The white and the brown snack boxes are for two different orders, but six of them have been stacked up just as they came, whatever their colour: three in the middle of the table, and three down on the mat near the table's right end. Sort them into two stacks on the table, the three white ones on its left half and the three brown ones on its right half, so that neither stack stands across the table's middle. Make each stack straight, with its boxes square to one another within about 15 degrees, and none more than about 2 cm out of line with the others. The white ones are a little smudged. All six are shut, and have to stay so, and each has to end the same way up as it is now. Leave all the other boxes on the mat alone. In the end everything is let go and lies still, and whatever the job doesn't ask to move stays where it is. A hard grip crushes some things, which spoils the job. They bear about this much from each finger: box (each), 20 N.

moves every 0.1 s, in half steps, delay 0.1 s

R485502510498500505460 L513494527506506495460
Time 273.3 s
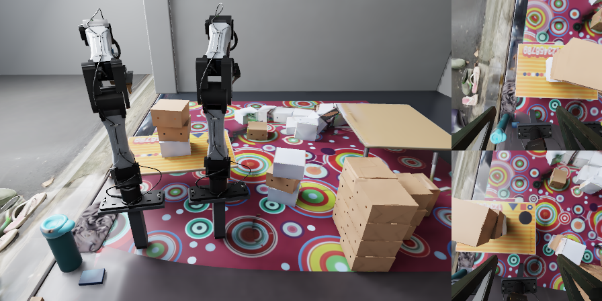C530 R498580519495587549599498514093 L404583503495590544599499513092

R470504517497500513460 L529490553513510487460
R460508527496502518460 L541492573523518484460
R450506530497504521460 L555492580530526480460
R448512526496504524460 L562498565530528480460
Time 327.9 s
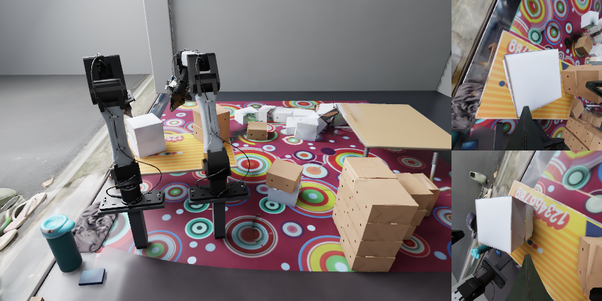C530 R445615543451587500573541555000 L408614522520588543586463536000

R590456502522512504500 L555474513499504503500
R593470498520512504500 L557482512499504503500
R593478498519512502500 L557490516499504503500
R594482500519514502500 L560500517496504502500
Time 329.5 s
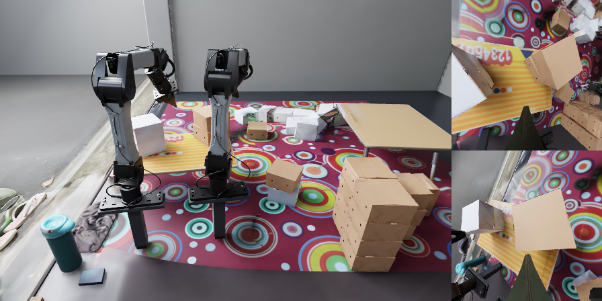C530 R495607541449578536584537540000 L453607532531587538592463509000

R564498486516510496500 L539518512
R561502483515508495500 L539520512499502503500
R568506479516510496500 L545522513500502504500
R584508476518512496500 L563524513500506504500
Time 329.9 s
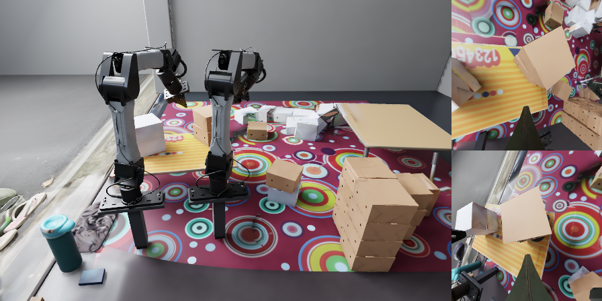C530 R506608539451575543586536536000 L464608532534587537593463502000

R563506482515510495500 L540524509
R557510480515508495500 L537526511499502503500
R564514477515510495500 L542528513502504504500
R578522472515512495500 L559534511500508504500
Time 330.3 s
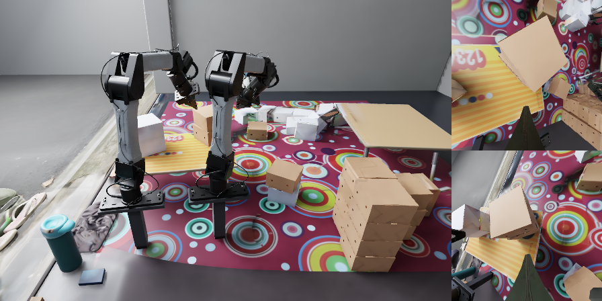C530 R517611537454572551589535531000 L475610533536586535593463495000

R560516477513510494500 L542534508497504504500
R554524478512508496500 L538536510499502503500
R558534478512510496500 L541536511502502504500
R572544473511512499500 L555542508500506504500
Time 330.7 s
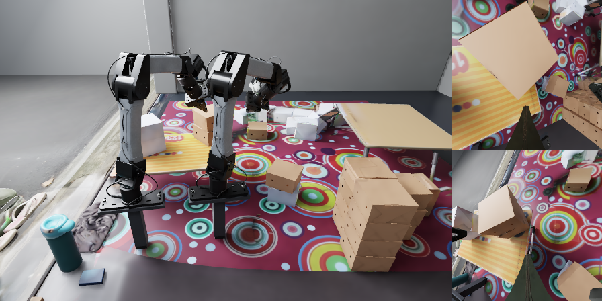C530 R528614533458569559591533527000 L485614533539586533592463488000

R555542477506510499500 L541540506498504505500
R555548477508510498500 L538544510500504504500
R558552473510510497500 L544546512502506504500
R571558467511514499500 L555554508500510504500
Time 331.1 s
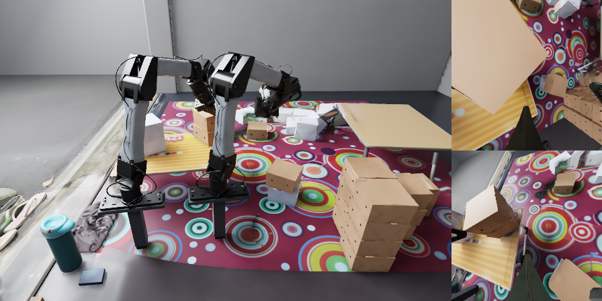C530 R538618530463566565593530522000 L495619533541586531591463482000

R551548472507510501500 L540548504498506505500
R547550472507510501500 L538552505500508504500
R551552472510512497500 L545552509502510504500
R562562467510516497500 L555560508503514505500
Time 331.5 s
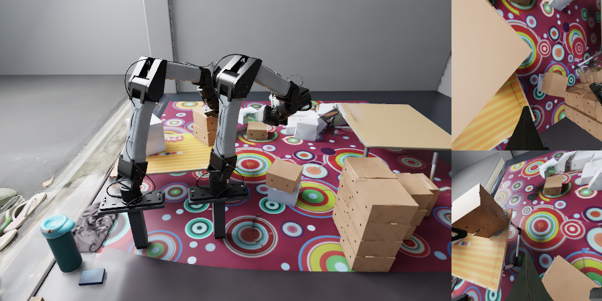C530 R548624527468562572594529517000 L505625532543586528590463475000

R543554470505512502500 L538554504501510506500
R539554471505510502500 L535556503500510504500
R544556471508512498500 L539554507502510504500
R550562466508514498500 L547562505502512504500
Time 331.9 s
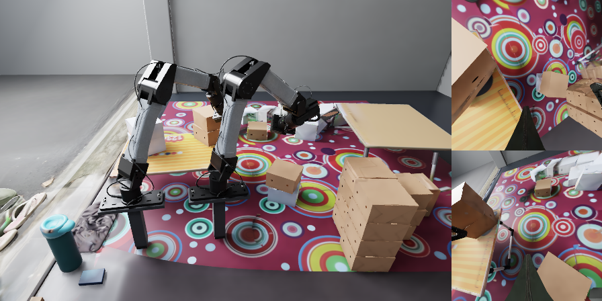C530 R556631523474558577596527512000 L514632532545586525588464468000

R547568461507516501500 L550574497500514504500
R547570461509516500500 L552576496500514504500
R538562465507514501500 L542564499499512503500
R537564462508514503500 L543564496499514503500
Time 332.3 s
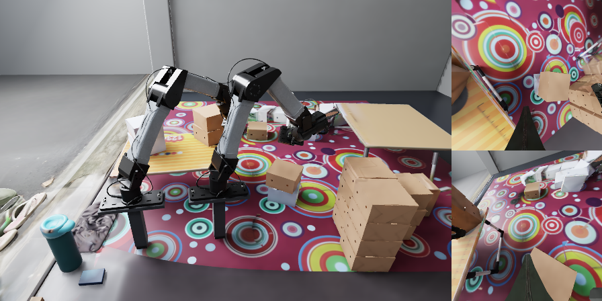C530 R566640519482554583597524505000 L525641531546586522585465461000

R541564462510516502500 L547566496501514502500
R531558464506514504500 L539558498501512502500
R528560462507514505500 L540564491499514503500
R535560462510516502500 L546566488500516500500
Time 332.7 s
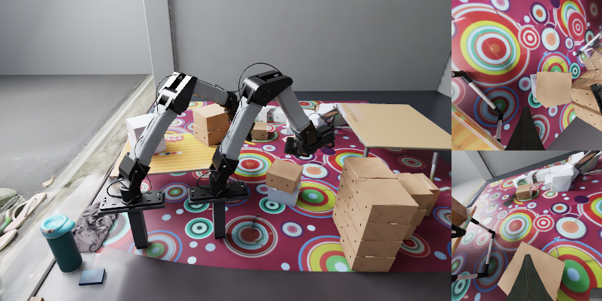C530 R574648514489549587597523499000 L533649529548586519582465454000

R529554463508514503500 L537556493500512500500
R522558460505516506500 L537562484498514501500
R523554462508514503500 L535558485500512500500
R522554460506514504500 L534556487500512500500
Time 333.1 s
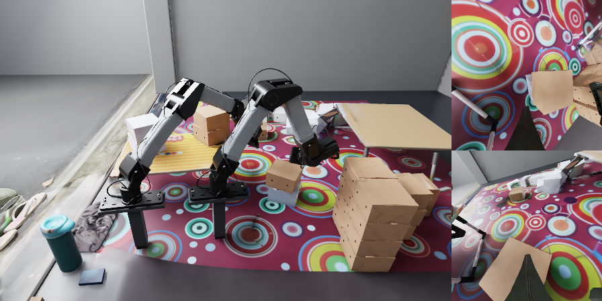C530 R581655510497544590598519494000 L542656527550585516577464448000

R514552462505514506500 L526554485498512501500
R510542466504512504500 L519548488498510501500
R505536470503510505500 L513542491498508501500
R502534472503508505500 L511536495
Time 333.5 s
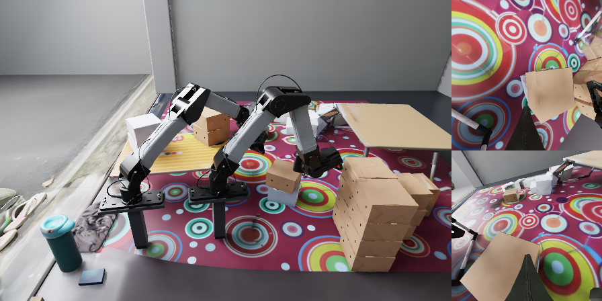C530 R585661505503540592598518490000 L548661523552584513573463443000

R502530477502508504500 L507534496501504502500
R501526479502508504500 L504534496
R501524479502508504500 L501534497499504503500
R498528479500508504500 L499536498
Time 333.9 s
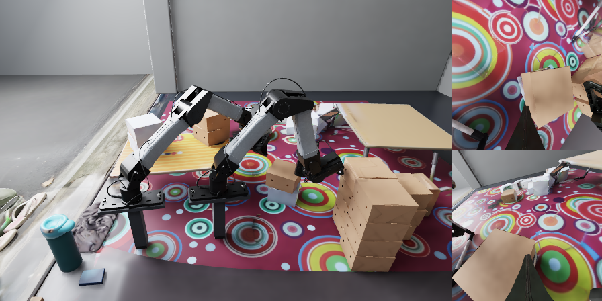C530 R587663503505538592598517488000 L551663522553584512571463441000

R497530477501508506500 L499538498499504503500
R495526480499506507500 L497534499
R495520485498506505500 L494530501
R495514489498504505500 L493526504
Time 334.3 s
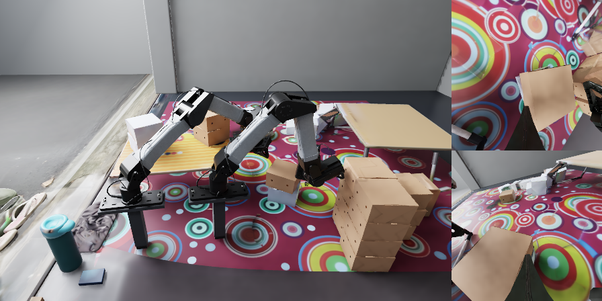C530 R588665501506537593598517486000 L552665521554584511570463439000

R495514489498504505500 L491524504
R495514489 L491524504
R495514489 L491524504
R493514490 L490522503
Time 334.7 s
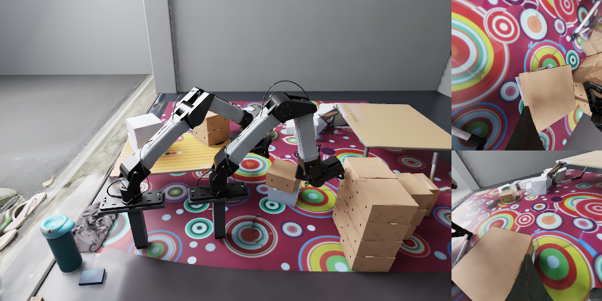C530 R588665501507537593597517486000 L552665521554584511570463439000

R495510494 L491516504
R498506496 L493508504
L495504503
L496502502
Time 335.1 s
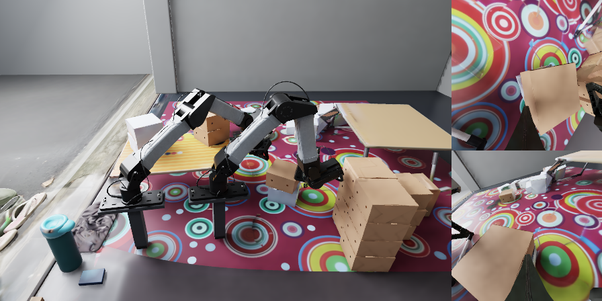C530 R587666500507538592597520485000 L552667521553584510570463439000

L496504500
L496504500
L496504500
L496504500
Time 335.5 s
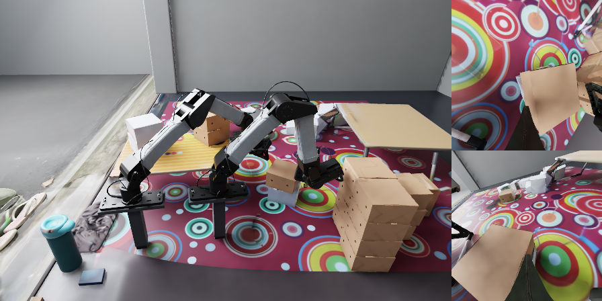C530 R587667500507538592597519485000 L552667521553584510570463439000

L496504500
L496504500
L496504500
L496504500
L496504500
L496504500
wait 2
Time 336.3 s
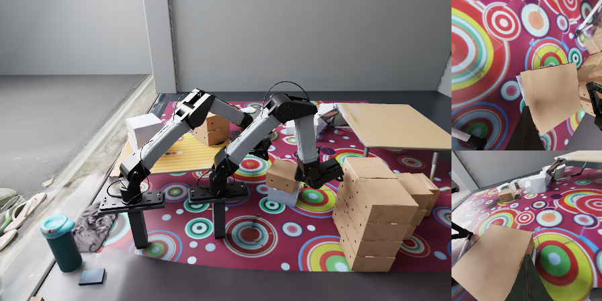C530 R587667500507538592597519485000 L551668520553584510570463439000

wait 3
R505514493497506495500 L497506490498494501500
R511528486494512492500 L493514481498488501500
R500550491493510499500 L496538479497488504500
R489566501495506507500 L504548487499490503500
